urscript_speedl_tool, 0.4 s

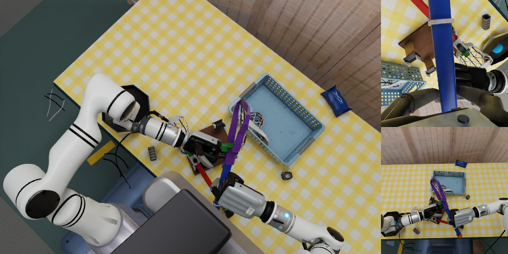R 99 867 49, -24 77 60, -94 -35 7, 21, tips -10 80 126, -9 126 135, -15 89 80, -33 88 75, -52 93 72. L 77 859 89, 34 -50 -80, 89 45 10, 32, tips -7 73 129, -5 129 137, 5 90 80, 22 91 75, 41 97 72. Camera 1110, 0 97 23, 100 0 0

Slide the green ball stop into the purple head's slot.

speedl(in_tool([0.000, 0.000, 0.001, -0.01, 0.00, 0.00]), a=5) # right
rq_move(255) # right
set_thumb([0.000, 0.000, 0.000]) # right
set_index([0.000, 0.000, 0.000]) # right
set_middle([0.000, 0.000, 0.000]) # right
set_ring([0.000, 0.000, 0.000]) # right
set_little([0.000, 0.000, 0.000]) # right
speedl(in_tool([0.005, 0.032, -0.003, 0.45, 0.16, 0.20]), a=5) # left
rq_move(155) # left
set_thumb([0.000, 0.000, 0.000]) # left
set_index([0.000, 0.000, 0.000]) # left
set_middle([0.000, 0.000, 0.000]) # left
set_ring([0.000, 0.000, 0.000]) # left
set_little([0.000, 0.000, 0.000]) # left
